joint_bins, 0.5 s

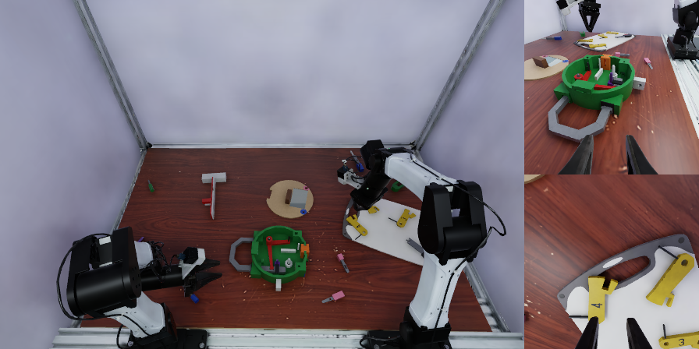R joints 6 112 87 -59 -3 -33, 390 -247 82, 10 8 -99, 64 -77 0, 23. L joints 20 88 21 -41 76 108, 174 193 81, 25 -94 -24, -97 -26 1, 32. Camera -155 47 862, 66 2 -75, 1 -100 -2

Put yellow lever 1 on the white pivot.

99 132 132 125 131 129 62 128 128 128 128 128 128 84
